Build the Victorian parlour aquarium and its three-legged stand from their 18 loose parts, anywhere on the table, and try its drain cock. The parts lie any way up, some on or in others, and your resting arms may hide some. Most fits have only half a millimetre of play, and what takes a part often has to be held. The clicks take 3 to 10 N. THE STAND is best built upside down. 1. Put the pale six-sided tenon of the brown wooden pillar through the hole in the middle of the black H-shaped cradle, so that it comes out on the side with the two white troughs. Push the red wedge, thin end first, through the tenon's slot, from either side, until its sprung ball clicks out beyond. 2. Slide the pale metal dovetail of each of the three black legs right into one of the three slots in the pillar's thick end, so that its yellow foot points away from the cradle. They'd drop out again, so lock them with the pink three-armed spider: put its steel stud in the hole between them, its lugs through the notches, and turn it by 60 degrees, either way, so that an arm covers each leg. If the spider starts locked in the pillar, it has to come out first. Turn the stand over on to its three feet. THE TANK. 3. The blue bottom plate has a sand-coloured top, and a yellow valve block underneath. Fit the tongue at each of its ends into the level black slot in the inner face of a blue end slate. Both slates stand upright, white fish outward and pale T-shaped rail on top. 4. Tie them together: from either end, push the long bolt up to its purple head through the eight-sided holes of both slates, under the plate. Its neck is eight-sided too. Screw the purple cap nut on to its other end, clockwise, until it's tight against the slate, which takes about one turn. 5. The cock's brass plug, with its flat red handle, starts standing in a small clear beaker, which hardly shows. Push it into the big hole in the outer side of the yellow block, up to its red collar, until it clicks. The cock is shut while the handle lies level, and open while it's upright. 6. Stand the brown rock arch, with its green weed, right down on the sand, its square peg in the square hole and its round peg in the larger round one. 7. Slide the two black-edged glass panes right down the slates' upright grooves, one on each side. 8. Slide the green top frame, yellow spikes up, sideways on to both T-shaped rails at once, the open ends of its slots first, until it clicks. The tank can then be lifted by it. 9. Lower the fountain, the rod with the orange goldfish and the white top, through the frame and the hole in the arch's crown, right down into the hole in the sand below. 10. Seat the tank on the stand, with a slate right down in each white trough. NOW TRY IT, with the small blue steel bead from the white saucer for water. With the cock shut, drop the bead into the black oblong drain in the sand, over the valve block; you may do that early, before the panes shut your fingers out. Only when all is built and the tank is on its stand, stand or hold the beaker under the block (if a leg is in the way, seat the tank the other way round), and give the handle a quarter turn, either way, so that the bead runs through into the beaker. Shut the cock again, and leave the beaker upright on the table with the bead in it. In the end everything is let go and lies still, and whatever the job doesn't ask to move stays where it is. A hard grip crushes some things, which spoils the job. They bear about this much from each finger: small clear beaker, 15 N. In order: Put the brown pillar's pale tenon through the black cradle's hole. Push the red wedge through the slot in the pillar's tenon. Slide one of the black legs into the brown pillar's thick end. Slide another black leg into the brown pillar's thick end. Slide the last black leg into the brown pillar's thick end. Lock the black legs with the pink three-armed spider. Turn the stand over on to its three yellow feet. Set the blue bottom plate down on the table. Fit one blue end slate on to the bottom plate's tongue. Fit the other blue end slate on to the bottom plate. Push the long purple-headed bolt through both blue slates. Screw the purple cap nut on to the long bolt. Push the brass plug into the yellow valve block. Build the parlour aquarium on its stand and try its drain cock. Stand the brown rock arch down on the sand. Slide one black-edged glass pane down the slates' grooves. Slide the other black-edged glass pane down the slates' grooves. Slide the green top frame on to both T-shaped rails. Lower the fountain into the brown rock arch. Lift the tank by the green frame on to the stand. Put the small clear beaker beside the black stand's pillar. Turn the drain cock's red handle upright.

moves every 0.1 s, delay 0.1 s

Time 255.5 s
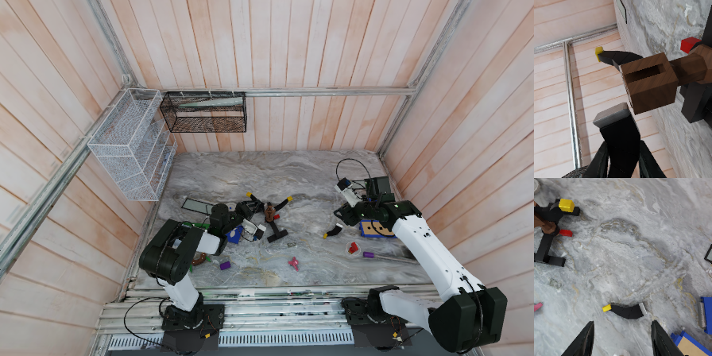C551 R567675358465579550581499558050 L492687374572515568471595509027

L504478499508504497490
L504478499508504497490
L504478499508504497490
L504478499508504497490
L504478499508503497490
L503479500508503497490
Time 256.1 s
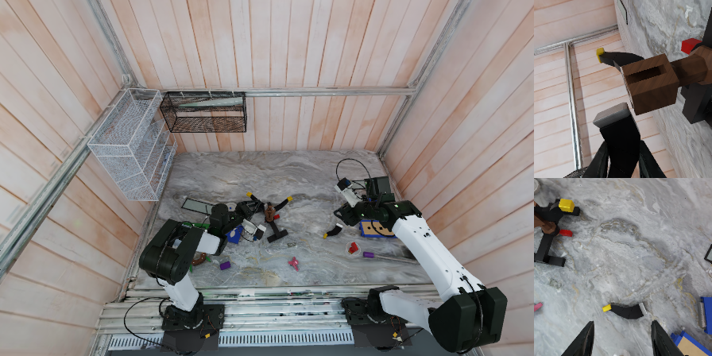C551 R567675358465579550581499558050 L493687374573515567472595510027

L502480501507502497490
L502482501506502497490
L502483501506501498490
L502484501506501498490
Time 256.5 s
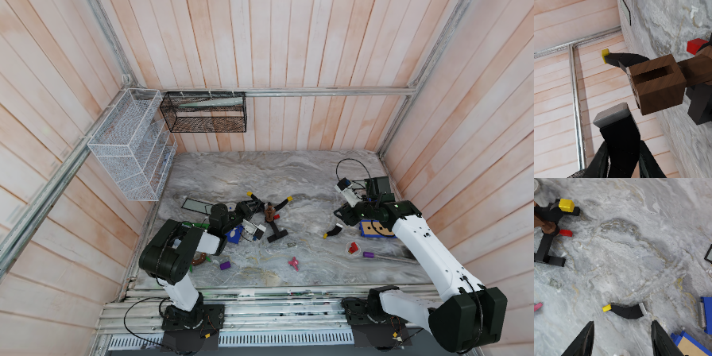C551 R567675358465579550581499558050 L493686373574513566472595511027

L502484502505501498490
L502484502505501498490
L502484501505501498490
L502484501505501498490
L502484502505501498490
L502484502505501498490
L502484501505501498490
L502485502505501498490
L502485502505501498490
L502485501505501498490
L502485502505501498490
L502485502505501498490
L502484501505501498490
L502484502505501498490
L502485502505501498490
L502484502505501498490
L502485501505501498490
L502484502505501498490
L502485502505501498490
L502484502505501498490
L502485502505501498490
L501485502505501498490
L502484502505501498490
L501484502505501498490
L501484502505500498490
L502485502505501498490
L501485502505500498490
L502484502505500498490
L501485502505500498490
L501485502505500498490
L501484502505500498490
L501484502505501498490
L501484502505500498490
L502485502505501498490
L502485502505500498490
L501485502505500498490
L501484502505500498490
L502484502505500498490
L502484502505500498490
L501485502505500498490
L501485502505500498490
L502485502505500498490
L502484502505501498490
L502485502505500498490
L501485502505500498490
L501485502505500498490
L501485502505500498490
L502484502505500498490
L502485502505500498490
L501485502505500498490
L501485502505500498490
L501486502504500498490
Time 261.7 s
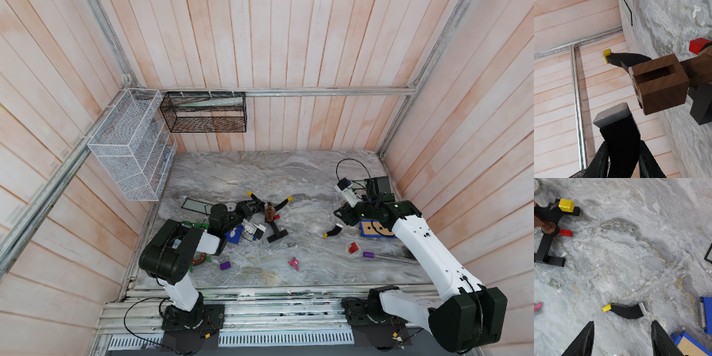C551 R567675358465579550581499558050 L493685373574512566473595512027

L501487502504500498490
L501487502504500498490
L501487502504500498490
L501487502504500498490
L501487502504500498490
L501488501503500498490
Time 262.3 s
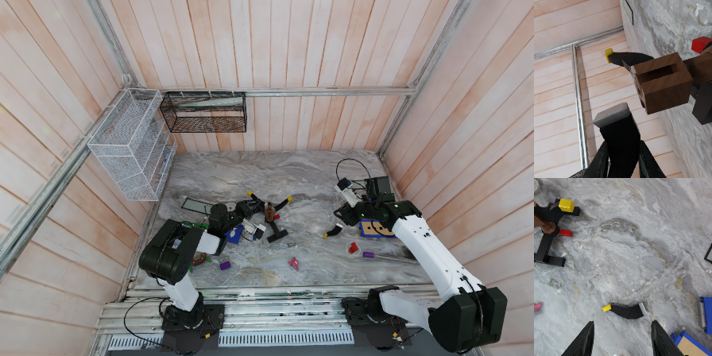C551 R567675358465579550581499558050 L493684373574511566473595513027

L501489501503500498490
L501489501503500499490
L501490501503500499490
L501490501503500499490
L501491501
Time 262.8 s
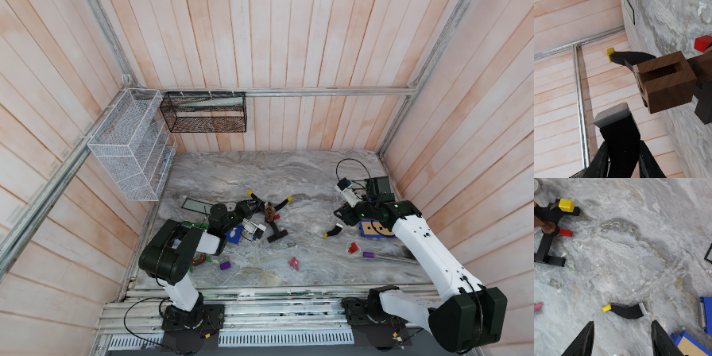C551 R567675358465579550581499558050 L493684373574511566473595514027

L501491501
L501491501
L501491501
L501491501
L501491501
L501492502
L501495502
L501497502
